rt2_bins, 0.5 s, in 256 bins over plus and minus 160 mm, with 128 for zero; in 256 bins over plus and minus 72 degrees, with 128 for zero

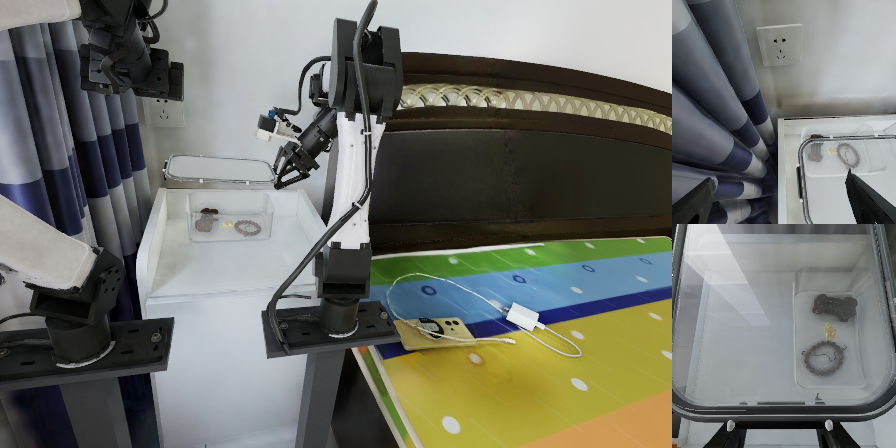R 303 -113 165, -3 63 -77, 100 4 0, 45. L 274 129 324, 84 2 -54, 1 -100 -1, 92. Camera -413 -2 431, 84 -31 -44, -28 -95 14

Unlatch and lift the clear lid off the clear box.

0 72 120 85 125 128 127 255 128 128 128 128 128 128 0
